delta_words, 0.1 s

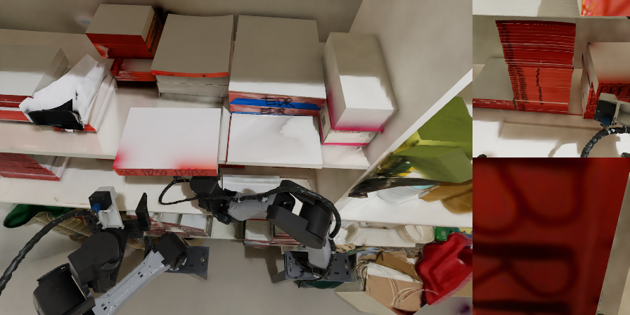R -79 701 416, -4 7 100, -4 -100 7, 63. L -257 576 203, -4 28 96, 100 0 5, 82. Camera 887, 1 87 48, 100 -1 0

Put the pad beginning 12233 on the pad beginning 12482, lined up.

R left 1 down 5 tipleft 1 open 16 L right 0 tipaway 0 open 1
